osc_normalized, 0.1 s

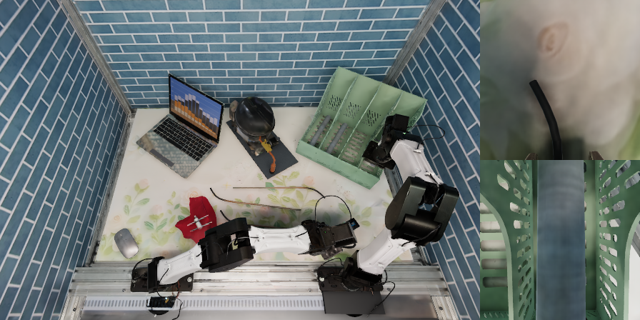R 390 -449 116, 30 -20 -93, -55 -83 0, 18. L 122 -259 29, 23 -46 -86, -90 -43 -1, 31. Camera -90 36 935, 51 1 -86, 0 -100 -2

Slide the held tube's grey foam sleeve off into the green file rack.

[-0.006, 0.004, -0.077, 0.025, 0.035, 0.000, 1.00, 0.000, -0.002, -0.021, 0.000, 0.000, 0.000, 0.33]
